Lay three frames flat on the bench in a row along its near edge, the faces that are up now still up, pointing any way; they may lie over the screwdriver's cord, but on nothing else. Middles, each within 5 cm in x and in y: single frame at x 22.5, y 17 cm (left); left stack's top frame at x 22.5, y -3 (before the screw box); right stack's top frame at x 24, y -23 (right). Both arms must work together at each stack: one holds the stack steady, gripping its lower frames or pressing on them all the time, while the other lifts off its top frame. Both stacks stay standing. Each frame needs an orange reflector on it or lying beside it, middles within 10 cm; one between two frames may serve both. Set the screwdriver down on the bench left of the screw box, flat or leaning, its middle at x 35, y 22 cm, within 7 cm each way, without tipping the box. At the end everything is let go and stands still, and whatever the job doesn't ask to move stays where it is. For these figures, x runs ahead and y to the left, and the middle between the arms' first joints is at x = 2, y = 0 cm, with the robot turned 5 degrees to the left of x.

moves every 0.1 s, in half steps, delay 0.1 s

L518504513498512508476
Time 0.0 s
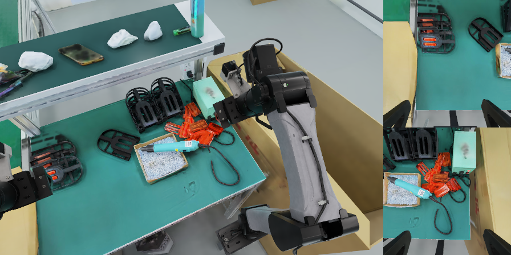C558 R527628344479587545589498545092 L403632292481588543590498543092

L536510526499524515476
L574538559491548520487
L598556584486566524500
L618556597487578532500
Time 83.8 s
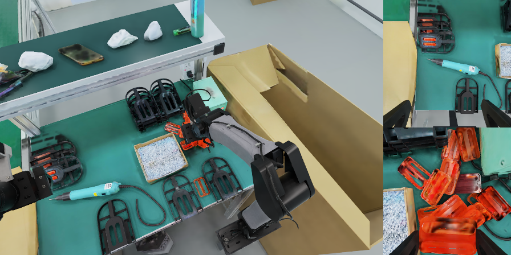C558 R503682356489590542594496534068 L403632292481588543590498543091

R498502508503502504490
R498500508
R498500508
R498500508
R498500508
R498500508
R497500507
R497500505
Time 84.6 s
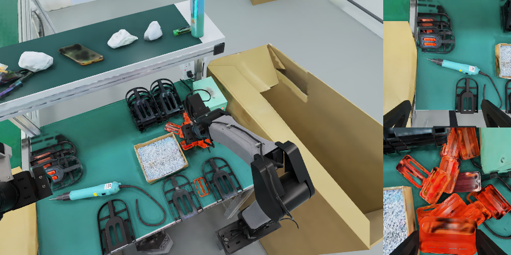C558 R503682356488590542594496534068 L403632292481588543590498543091

hold
hold
hold
hold
hold
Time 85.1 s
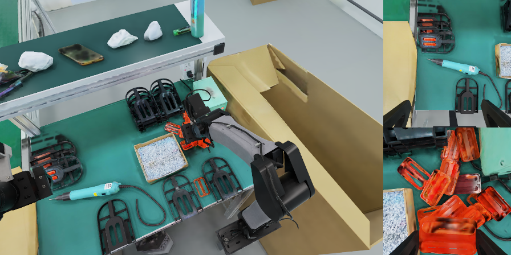C558 R503682356488590543594496534068 L403632292481588543590498543091

hold
hold
hold
R489494473497490501490
R475488444497478501490
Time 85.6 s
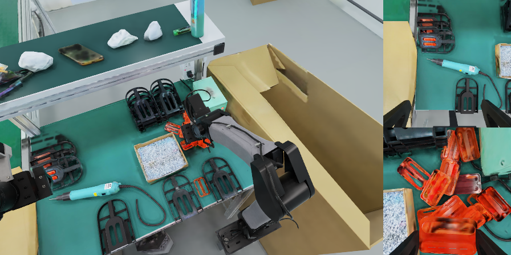C558 R503682356488590543594496534068 L403632292481588543590498543091

R445482406497456501490
R415470376499436502490
R397466357499420502490
R399472348497416501490
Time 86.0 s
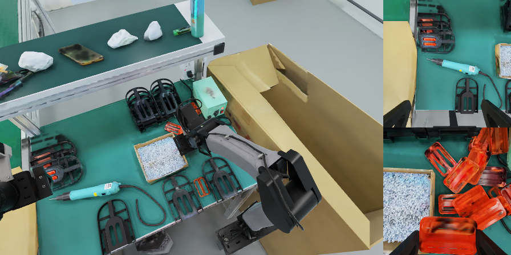C558 R491680342476589539582497556068 L403632292481588543590498543091

R396480349495414497490
R393482352495414496490
R392484350495412496490
R390480353498412499490
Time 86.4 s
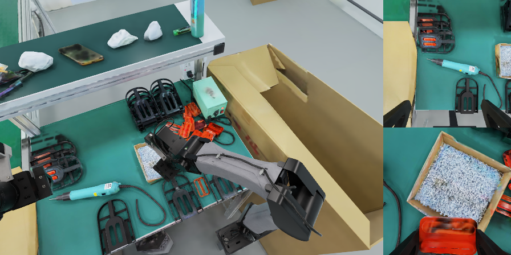C558 R473679318463590524550498587068 L403632292481588543590498543091

R378480354500412504490
R371480357504412511490
R382488352499412506490
R397496348496412500490
